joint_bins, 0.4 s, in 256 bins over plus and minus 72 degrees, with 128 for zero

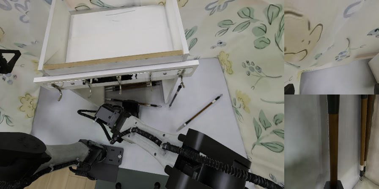R joints 70 114 70 -31 40 -25, 234 111 31, 67 -3 -74, 74 1 67, 7. L joints 64 91 96 -61 48 47, 276 504 307, 83 1 -55, 1 -100 0, 94. Camera 89 12 614, 31 12 -94, 15 -99 -7

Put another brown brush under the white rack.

114 127 112 165 109 91 0 128 128 128 128 128 128 255
